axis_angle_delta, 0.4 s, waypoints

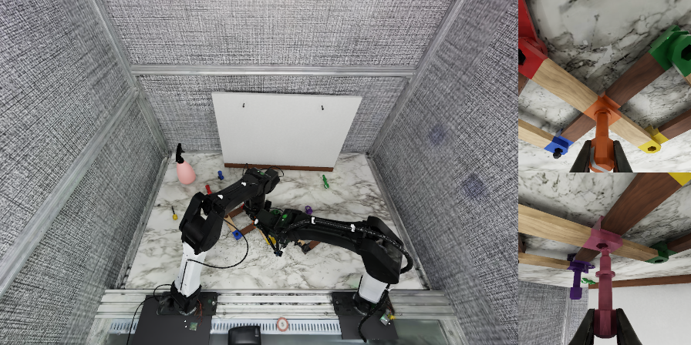R 265 -71 105, 60 -29 -74, 44 90 1, 19. L 301 66 76, -6 2 -100, -25 -97 -1, 19. Camera -124 59 886, 64 0 -77, 0 -100 0

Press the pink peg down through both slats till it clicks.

right position: -0.2 -0.2 -0.7; rotation: -0.66 0.74 0.12 0.4; gripper: 0.5
left position: 0.0 0.0 0.0; gripper: 0.6
